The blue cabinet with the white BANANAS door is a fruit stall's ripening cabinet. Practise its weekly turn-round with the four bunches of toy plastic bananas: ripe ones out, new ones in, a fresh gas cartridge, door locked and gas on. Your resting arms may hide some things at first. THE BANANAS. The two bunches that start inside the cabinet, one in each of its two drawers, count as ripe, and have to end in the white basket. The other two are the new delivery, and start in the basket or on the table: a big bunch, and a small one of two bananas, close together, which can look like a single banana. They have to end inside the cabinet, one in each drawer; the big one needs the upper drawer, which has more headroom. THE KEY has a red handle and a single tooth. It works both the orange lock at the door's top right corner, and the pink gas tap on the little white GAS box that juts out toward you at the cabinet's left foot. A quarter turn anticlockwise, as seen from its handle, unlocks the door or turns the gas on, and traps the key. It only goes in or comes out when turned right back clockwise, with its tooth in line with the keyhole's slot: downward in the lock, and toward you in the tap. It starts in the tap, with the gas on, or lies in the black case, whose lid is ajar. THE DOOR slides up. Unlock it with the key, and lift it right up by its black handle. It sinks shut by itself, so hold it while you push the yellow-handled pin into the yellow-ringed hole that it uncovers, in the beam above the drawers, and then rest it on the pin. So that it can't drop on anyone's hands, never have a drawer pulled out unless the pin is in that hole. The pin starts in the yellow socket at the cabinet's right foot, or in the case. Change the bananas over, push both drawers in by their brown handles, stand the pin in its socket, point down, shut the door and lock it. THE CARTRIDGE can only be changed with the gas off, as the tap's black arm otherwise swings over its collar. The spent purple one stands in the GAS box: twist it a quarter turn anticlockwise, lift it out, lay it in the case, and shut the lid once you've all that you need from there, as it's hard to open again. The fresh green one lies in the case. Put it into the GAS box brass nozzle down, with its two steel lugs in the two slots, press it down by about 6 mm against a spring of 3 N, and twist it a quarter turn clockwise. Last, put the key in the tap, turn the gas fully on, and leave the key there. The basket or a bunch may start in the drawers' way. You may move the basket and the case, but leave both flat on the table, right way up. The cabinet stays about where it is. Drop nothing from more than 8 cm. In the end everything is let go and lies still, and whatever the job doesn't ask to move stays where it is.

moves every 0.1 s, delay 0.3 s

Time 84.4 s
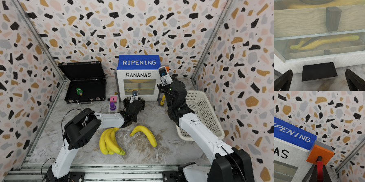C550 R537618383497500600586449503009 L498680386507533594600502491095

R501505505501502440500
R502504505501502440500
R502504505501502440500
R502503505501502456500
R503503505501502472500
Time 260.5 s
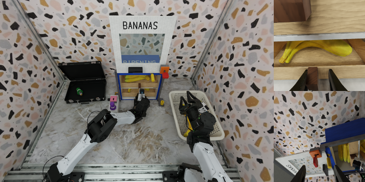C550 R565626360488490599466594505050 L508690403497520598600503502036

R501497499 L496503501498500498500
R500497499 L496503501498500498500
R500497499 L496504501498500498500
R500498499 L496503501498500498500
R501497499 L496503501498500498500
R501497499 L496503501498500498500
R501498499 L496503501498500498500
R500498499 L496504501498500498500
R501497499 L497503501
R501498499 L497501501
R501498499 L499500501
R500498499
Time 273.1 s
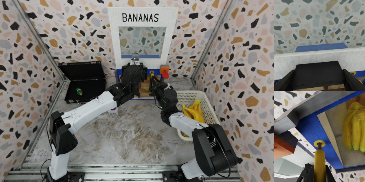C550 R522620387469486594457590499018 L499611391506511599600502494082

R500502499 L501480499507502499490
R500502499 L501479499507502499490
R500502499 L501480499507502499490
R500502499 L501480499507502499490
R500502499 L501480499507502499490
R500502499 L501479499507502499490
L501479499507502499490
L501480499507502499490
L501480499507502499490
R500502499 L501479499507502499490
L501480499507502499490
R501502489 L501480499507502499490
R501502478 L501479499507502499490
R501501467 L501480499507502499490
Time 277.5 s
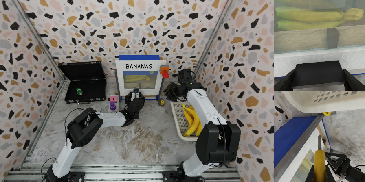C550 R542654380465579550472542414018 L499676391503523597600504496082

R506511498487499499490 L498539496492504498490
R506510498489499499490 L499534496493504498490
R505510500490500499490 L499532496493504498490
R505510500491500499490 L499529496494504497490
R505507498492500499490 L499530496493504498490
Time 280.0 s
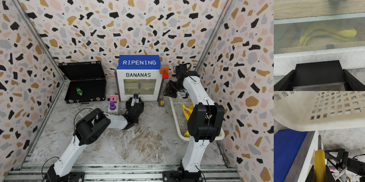C550 R545664385465589529474520406018 L498691390503527596600505496082

R501506502497500498490 L500516496494504498514
R501511504494500496490 L500516496494504498514
R500515506492500495490 L500516496494504498513
R499518503490501495490 L501499498
R499516499490501496490 L503488500504498499500
R497514497491500497490 L501486502505497499500
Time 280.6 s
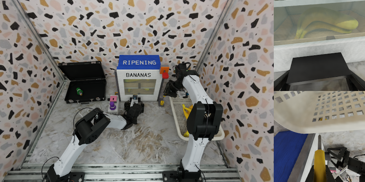C550 R546666386467591527474519405018 L498697389508535594600503491094

R496509496494500498490 L501486502505497500500
R497505495496500499490 L500486502505497500500
R496502495497500500490 L500485502505497501500
R496502496 L500485502506496501500
R496502497 L500470499506496501500
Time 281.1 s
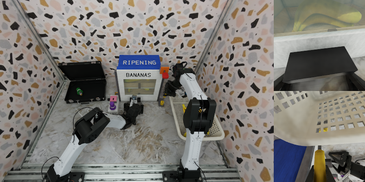C550 R547671388471594520474512404018 L498699389510537592599501489094

R496502497 L500455495506496500500
R496502497 L500441490506497500500
R496502498 L502428487507498499500
R496502498 L503425488508498499500
R496502497 L502439480507504499500
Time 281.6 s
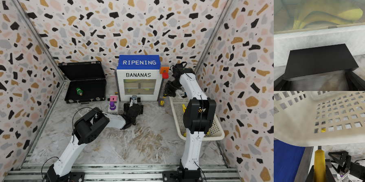C550 R547672388471594519475511404018 L497699388509540591599503489094

R496502497 L499457471506511501500
R496502497 L499471465504516502470
R496502497 L505471468506519500470
R496502497 L511465480508515497484
R496502498 L513462485510514496500
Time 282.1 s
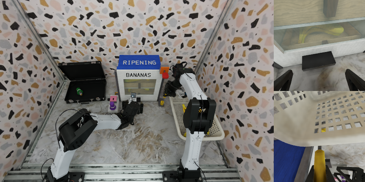C550 R547672388471594519475511404018 L497684381515539591599501483094

R497502498 L513461488511512496500
R498501499 L510464487510511497500
R500501499 L509464490511509496500
L509463493511507496500
L508464495511506496500
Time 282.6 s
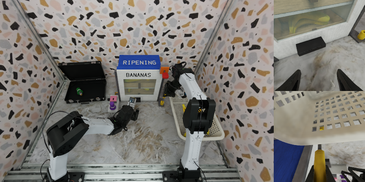C550 R546672387471594518475511404018 L497685370532545583593501463065

L507465496511505496500
L506464496511505496500
L506465496511505497500
L506465499511503497500
L505465503512501496500
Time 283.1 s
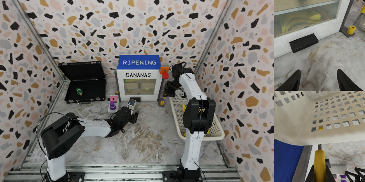C550 R546672387471594518475510404018 L498685364543546578588499452065

L504466505512499496500
L504468505511499497500
L504467506511498497500
L504467506512498497500
L503467507512498497500
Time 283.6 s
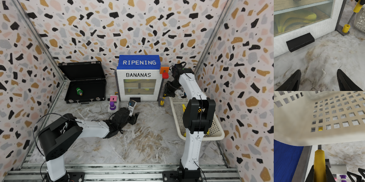C550 R546672387471594517475510404018 L499684362546546576586499448065

L504467506511498497500
L504467506511498497500
L504467506511498497500
L504467506511498497500
L504467506511498497500
L504467506511498497500
L503469506511498497500
L502476506508498497500
L501487505505498498500
L500494504503499499500
L500496503
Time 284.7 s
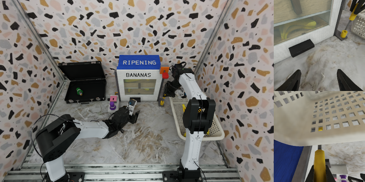C550 R546672387471594517475510404018 L500678363547540578585500448065

L500496503
L500498503
L499498502
L499498502
L499499502
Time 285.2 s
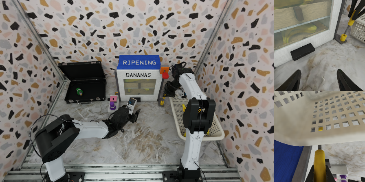C550 R546672387471594517475510404018 L500676363548537580586501448065

L499499502
L499498502
L499499502
L499499502
L499499502
L499499502
R500502500 L499499502
R500505500 L499499502
R500506500 L499499502
R500508500
R500510499
R500509499
R500510500
R500509500
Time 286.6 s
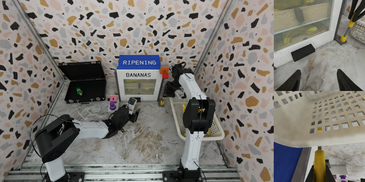C550 R546673387471594517475509404018 L500675364547536580586501449065

R500507500
R500505500
R500503500
R500502499
R500502499
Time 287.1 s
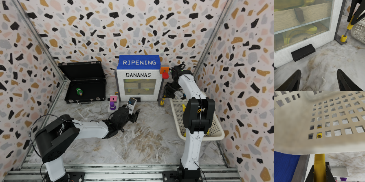C550 R546675387471594517475509404018 L500675364547536580586501449065

R500502499
R500502499
R500502499
R500502499
R500502499
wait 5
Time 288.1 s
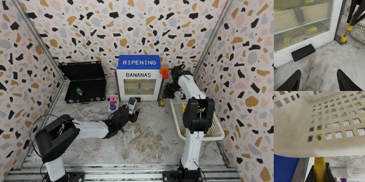C550 R546676387471594517475509404018 L500675364547536580586501449065

R500502500499500499490 L488493505497496500500
R500505500498500499490 L476486510494492501500
R500505501 L476485509494492501500
R500507502497500499490 L469480511493490500500
R500510502497500499490 L467483509491489500500
R500511502496500499490 L461486509488488501500
R500508501 L470492506490491501500
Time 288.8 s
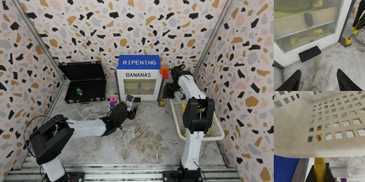C550 R546677387471594517475509404018 L496670367543538582589500453065

R500508501 L468494506490490502500
R499509501 L465497506488490502500
R499510501497500499490 L459495508487488502500
R499510501497500499490 L453492511487486501500
R500509501 L453494510486486501500
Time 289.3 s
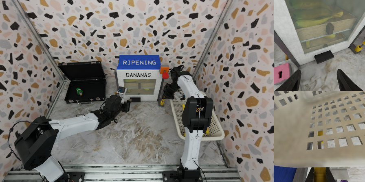C550 R546679388471595515475508404018 L484663372533543584594497465065

R500506500 L455500508486486501500
R500504500498500499518 L454507506485486501500
R500504500498500499517 L453510505484486501500
R500504500498500499515 L455511505485486501500
R500504500 L456510507485486500500
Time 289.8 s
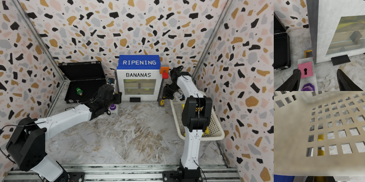C550 R546681388471595514474507404018 L468658379518552583598494483065

R500504500 L457514507484487500500
R499503500 L458519507484487501500
L458525506482487501500
L459528505481487501500
L460526505482487500500
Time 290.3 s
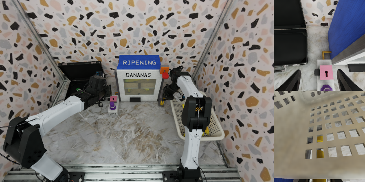C550 R546682387471595513474506404034 L449654385503560580600492503065

R501494501 L459526504482487500500
R502487502 L459527504482487500500
R503482502 L460529504482487500500
R504479497503500500500 L461534503482487499500
R505480491504500500500 L461538501482487499500
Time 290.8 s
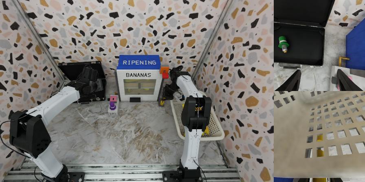C550 R546681388472595513474506403034 L432656391489570571597493522065

R507478487505500501500 L461539501482487499500
R505468487512498500500 L463541501482487499500
R504462487518497500500 L464543501483487499500
R503462486520495500500 L465545500483488499500
R503470493517496500500 L477537495486491499500
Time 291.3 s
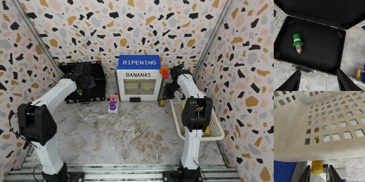C550 R546677386472595513475506403034 L416662397478578559592497539065

R503476501515493498500 L477537496486491499500
R503482503514490495500 L475537497486490499500
R502484499513488493500 L470540502486489499500
R502479495515484491500 L472550500487491500500
R502474495517482489500 L475555497487493500500
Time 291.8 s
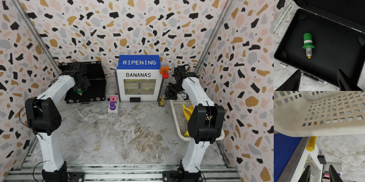C550 R546667381472593525479520404034 L404671401472584547586500551065

R500472494519479487500 L486543493489496500500
R499473494519478486500 L494529494493498500500
R500475494519477486500 L499516494495499500500
R501475495519478486500 L500511494496499500500
R501475495519478486500 L500512493495499500500
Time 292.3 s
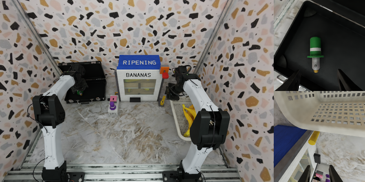C550 R545662378476592532499533406034 L394683404469587537582505558065

R500474495519477486500 L500512493495499500500
R500474496519477485500 L500512492495499500500
R500474496519477485500 L500512492495499500500
R500475497519478485500 L501513492495499500500
R500475497519478484500 L500512492495499500500
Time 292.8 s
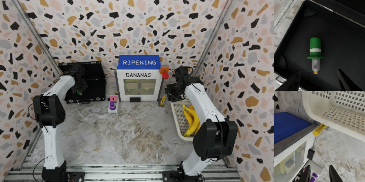C550 R544656373480589541528545415034 L394684405469587538582504558065

R500476498519478484500 L500512492495499500500
R500476499519479483500 L501513492495499500500
R500477500519479482500 L500512492495499500500
R499477500520480482500 L500513492495499500500
R500477501520480481500 L500512492495499500500
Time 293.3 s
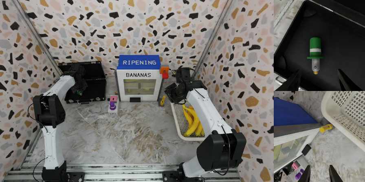C550 R542650369483585550556550434034 L394684405469587538582504558065

R500476502520481481500 L500512492495499500500
R500476504520481481500 L500513492495499500500
R500476504520481481500 L500513492495499500500
R500477503520482481500 L500513492495499500500
R500476503520482480500 L500512492495499500500
